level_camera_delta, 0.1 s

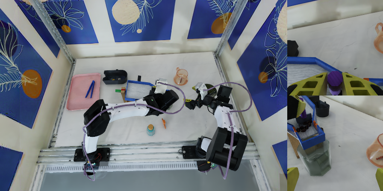R 220 773 468, -73 33 60, 64 -1 77, 93. L 38 753 504, -3 39 92, 98 18 -4, 15. Camera 935, -4 86 52, 100 5 0

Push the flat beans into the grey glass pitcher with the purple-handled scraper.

R500500500500500500501 L508502492497503498485
